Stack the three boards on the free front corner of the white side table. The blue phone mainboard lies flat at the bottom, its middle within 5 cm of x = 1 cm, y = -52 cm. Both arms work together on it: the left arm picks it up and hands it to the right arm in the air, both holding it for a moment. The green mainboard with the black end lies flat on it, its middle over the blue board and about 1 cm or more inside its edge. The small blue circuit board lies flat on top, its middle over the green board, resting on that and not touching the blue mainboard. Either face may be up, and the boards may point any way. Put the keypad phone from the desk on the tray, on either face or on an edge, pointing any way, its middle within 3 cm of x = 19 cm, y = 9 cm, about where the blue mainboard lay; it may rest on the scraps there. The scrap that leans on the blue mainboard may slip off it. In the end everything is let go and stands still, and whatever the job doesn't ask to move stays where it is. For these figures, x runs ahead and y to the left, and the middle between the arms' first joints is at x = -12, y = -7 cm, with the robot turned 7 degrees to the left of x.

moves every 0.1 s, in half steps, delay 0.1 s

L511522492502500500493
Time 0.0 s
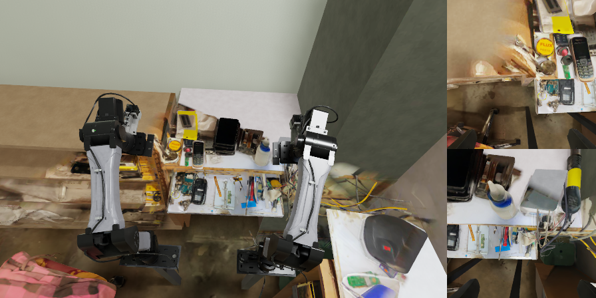C556 R559674360503588548600498497092 L435673366503588548600501492092

L524544486504502499493
L535564476508502499483
L541556477516502499487
L540550483520500499493
L524524498518498499500
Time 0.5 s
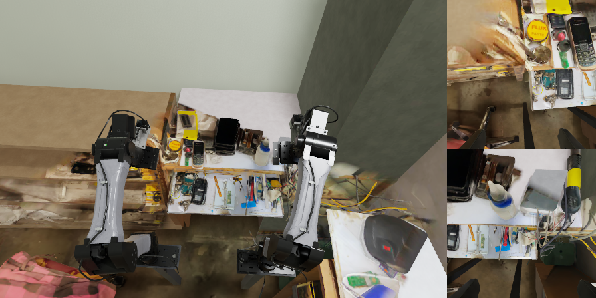C556 R559674360503588548600498497092 L441686361506589546599499489073

L523528502518496499487
L527538502518496499487
L536558488518498499493
L525534494516496499500
L522530500518494499488
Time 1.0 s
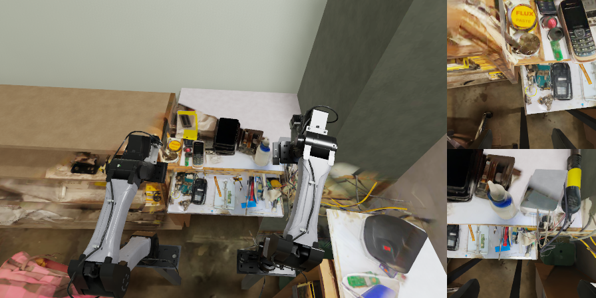C556 R559674360503588548600498497092 L448699356508587549599500485060

L525536502520494499488
L533558492518496497493
L522538496516494497500
L519532505518492497490
L522538511520492497491
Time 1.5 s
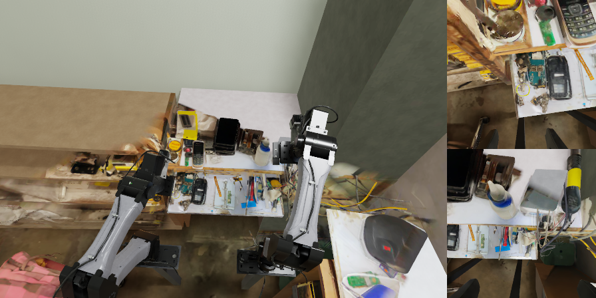C556 R559674360503588548600498497092 L453710353508585553599501484046

L529558501518494497495
L519540505515494495500
L516536513517492495495
L518540521519492495495
L523560516517494495500
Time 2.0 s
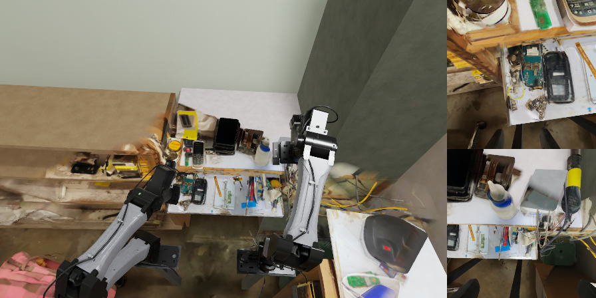C556 R559674360503588548600498497092 L458723351509583556599501483036

L517542517515494495500
L516536526517492493500
L515534532517492493500
L515546528513494496500
L512542524512494496500
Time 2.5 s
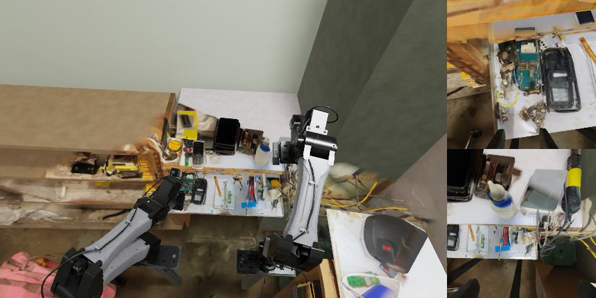C556 R559674360503588548600498497092 L461736351509581559599501483035

L514522526515496493500
L515510528515496493500
L513506526515496493500
L510508521512496496500
L507510515510496496500
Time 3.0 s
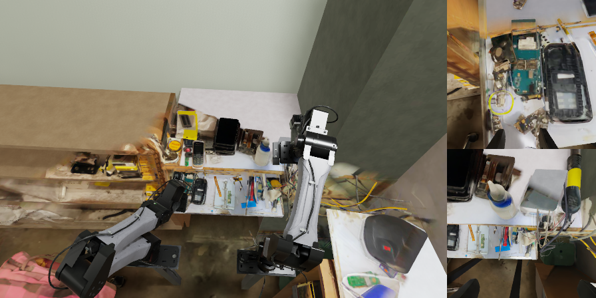C556 R559674360503588548600498497092 L462744353509580560599501484035

L506508513510496496500
L507508515510496496500
L506510513508496499500
L504506512508496499500
L504500512508496499500
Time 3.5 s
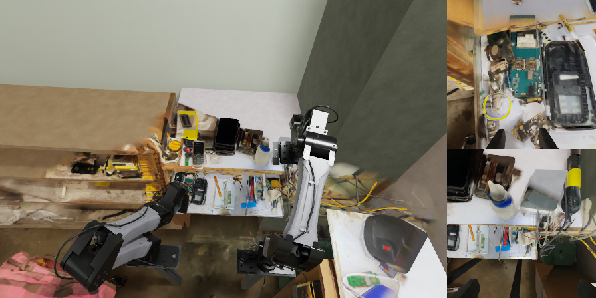C556 R559674360503588548600498497092 L463747354509579561599501484035

L502496510508496499500
L501496508506496499500
L499496504
L499498504
hold
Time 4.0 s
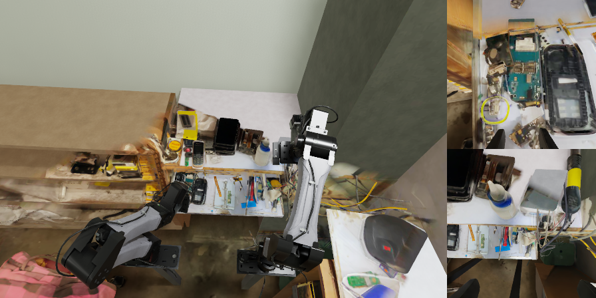C556 R559674360503588548600498497092 L463747354510578562599500485035

hold
hold
hold
hold
hold
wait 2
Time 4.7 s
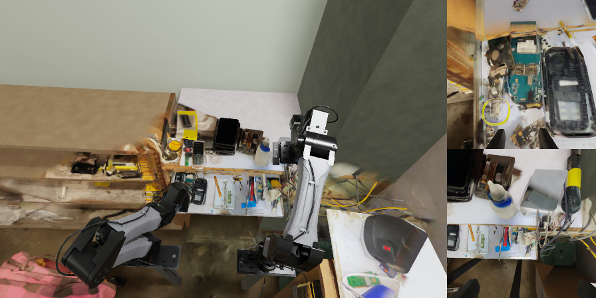C556 R559674360503588548600498497092 L463747355509577563599500486035

hold
hold
L506516509492502501500
L510532523486504502500
L515536528486504500500
L522524537491504495500
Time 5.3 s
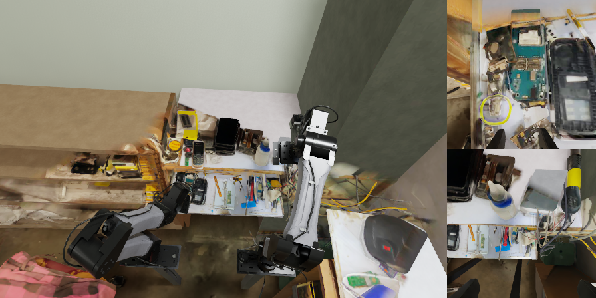C556 R559674360503588548600498497092 L462753354505581558599504487035

L531500541502506489500
L529496538506508489500
L520496525505508491500
L517496515501508494500
L514496510499508496522
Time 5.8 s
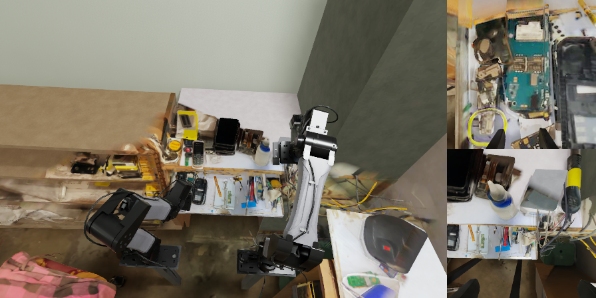C556 R559674360503588548600498497092 L464756358505582557599503488035

L511496506499506496522
L511496506497506496512
L511496506497506496500
L511496504497508496500
L511498504497508496500
L513500514505508495500
L514502524513506494500
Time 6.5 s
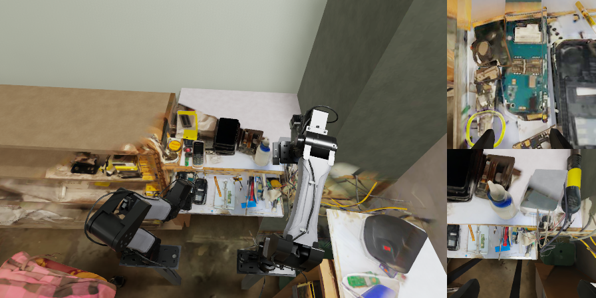C556 R559674360503588548600498497092 L464756359506582558599502487056

L514502536523506492500
L513502540527506493500
L509500543528506495500
L503500544526506500500
L497500529519504503500
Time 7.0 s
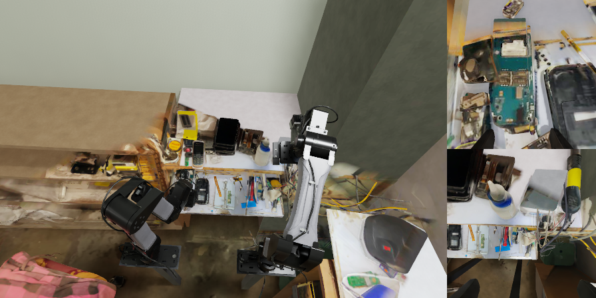C556 R559674360503588548600498497092 L468757366512571569599497486056

L492500515511504504500
L488500504503502506500
L488502502501502506500
L490502502499502506492
L490502502499502506492
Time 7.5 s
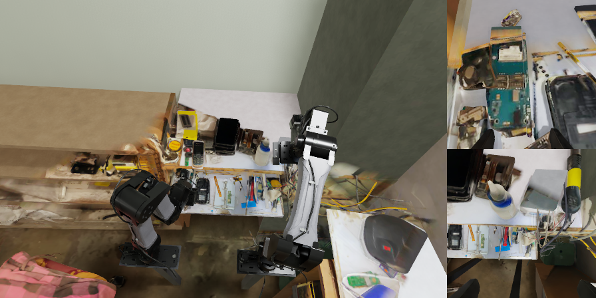C556 R559674360503588548600498497092 L468756368513567573599497485055

L490502502499502506484
L490502502499502506484
L490502502499502506487
L490502502499502506494
L490502502
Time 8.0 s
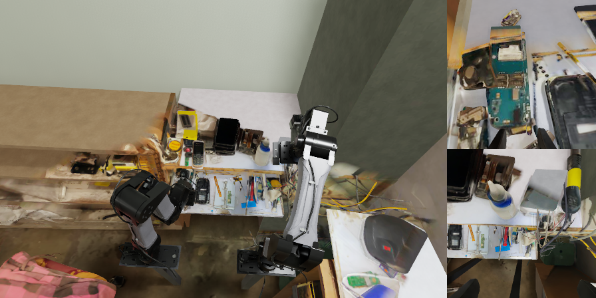C556 R559674360503588548600498497092 L468756368513567573599498485032

L492504501
L492504501
L492502501
L494502501
L494502501
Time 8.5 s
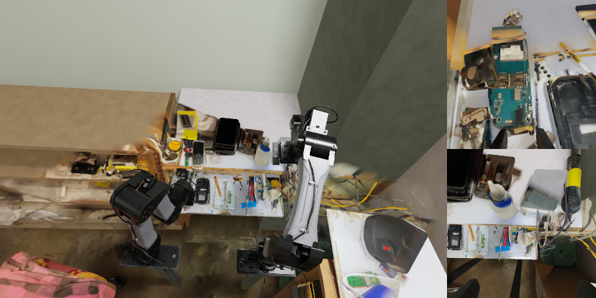C556 R559674360503588548600498497092 L468756368512567573599499484030

R484512499496508503500 L495486497
R467522497490516504500 L497470494
R448536494487526506500 L515452479498510502500
R442540493485536509500 L533444464498520502500
R458536491487538506500 L535460458495522505500
R458534491487544506500 L540472449491528508500
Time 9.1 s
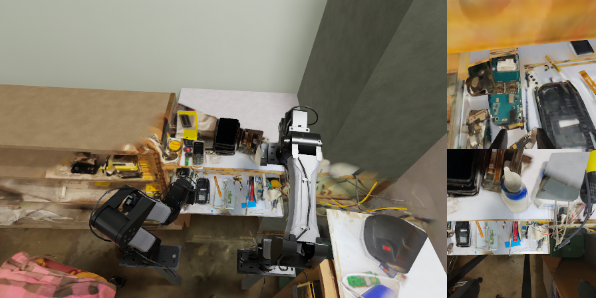C556 R549680360502591540600502492092 L471747366517563575598497480030

R454540491483548507500 L543480442489534510500
R458540493483544507500 L538478451491532510500
R456548489479546508500 L543472454493538507500
R453550486479550506500 L549472455493544505500
R459542483481542505500 L549472463494540503500
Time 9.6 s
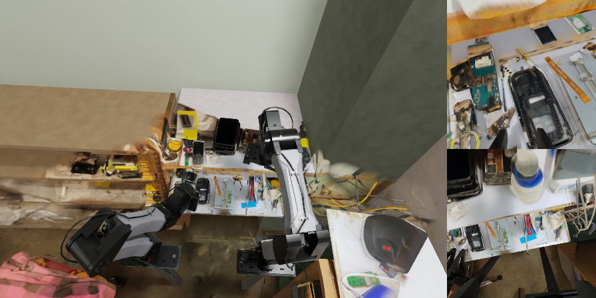C556 R538687360504595532596505472092 L476742358526566570593501464030

R456546481478544504500 L557466462496544501500
R456550479476548504500 L558464460496548499500
R460544480478540502500 L553464465498544498500
R456548479476542504500 L559452462499546496500
R452550478476544504500 L564446457497550496500
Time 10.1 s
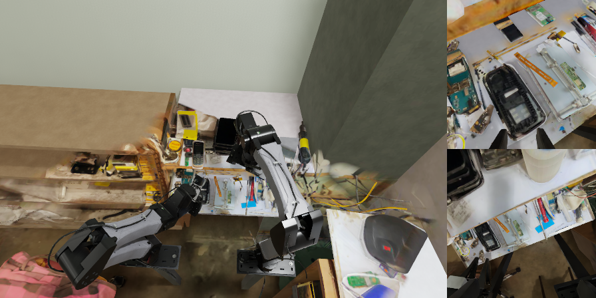C556 R527694359504598522588507452092 L482739352539568562584502445030

R458542477478538504500 L559448462499544496500
R458542479478536504500 L551434465499538496500
R462536480479534506500 L541430465497530496500
R460534480481530505500 L535424468497526496500
R464532480483526505500 L532430470497522496500
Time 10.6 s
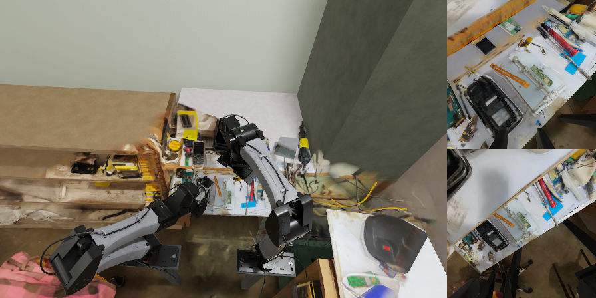C556 R518702358505599512577504436092 L490730347550567554572502431030

R473524482485522505500 L522450472496518499500
R477520484487518504500 L518458473496516499500
R479520485486516502500 L514458477498514498500
R481518485488514502500 L517454481499512496500
R482516487488512502500 L518452485499510494500
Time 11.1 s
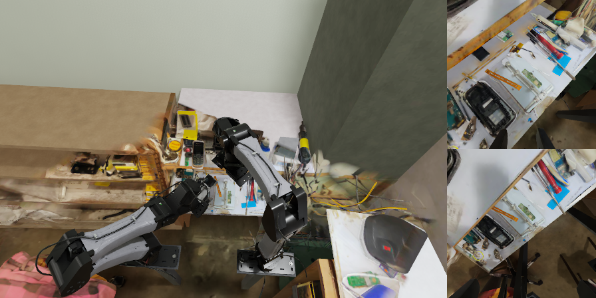C556 R513705357503600506570502428092 L491724344552569551569502428030

R484516487488510502500 L516454487499510494500
R486516486488510502500 L514454487501508494500
R484516487488510500500 L514452487501508494500
R487512486490508500500 L514456487501508492500
R491510485490506500500 L513462492501506492500
